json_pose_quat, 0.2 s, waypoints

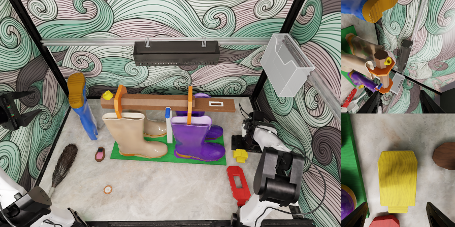R 338 -388 67, 23 -4 -97, -15 -99 0, 85. L 285 372 457, 82 -43 -37, 44 7 89, 57. Camera -127 -56 888, 64 1 -77, 0 -100 -1
{"right": {"position": [0.338, -0.388, 0.067], "rotation": [0.010, 0.991, -0.073, 0.116], "gripper": 0.085}, "left": {"position": [0.285, 0.372, 0.457], "rotation": [0.514, 0.643, 0.522, 0.222], "gripper": 0.057}}

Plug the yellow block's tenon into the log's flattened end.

{"right": {"position": [0.345, -0.389, 0.071], "rotation": [0.012, 0.989, -0.074, 0.126], "gripper": 0.086}, "left": {"gripper": 0.058}}
